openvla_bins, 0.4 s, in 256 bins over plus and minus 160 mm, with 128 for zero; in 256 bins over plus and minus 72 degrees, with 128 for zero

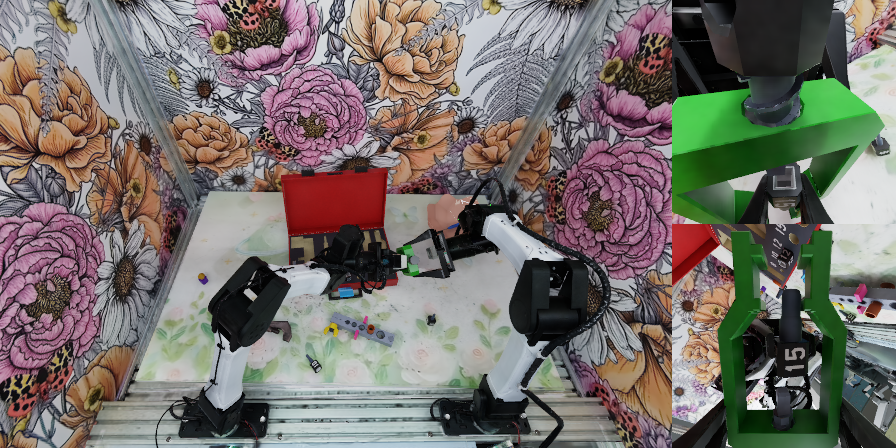R 196 90 806, -93 29 23, 27 96 -13, 76. L 179 104 851, 96 6 26, -2 99 -14, 21. Camera 881, 1 -65 -76

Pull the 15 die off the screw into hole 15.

128 127 129 129 128 128 96 128 129 128 128 127 128 0
